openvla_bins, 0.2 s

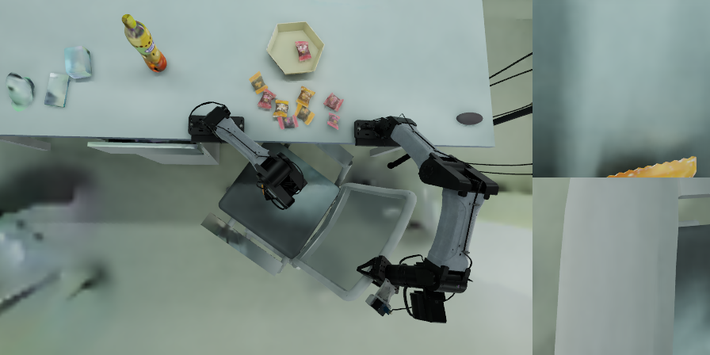R 317 309 748, -54 26 80, -68 -69 -24, 35. L 15 55 1122, -9 8 99, 15 99 -6, 33. Camera 850, 8 -8 -99

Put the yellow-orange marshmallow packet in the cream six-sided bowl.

128 128 128 128 128 128 0 128 127 128 128 128 127 76
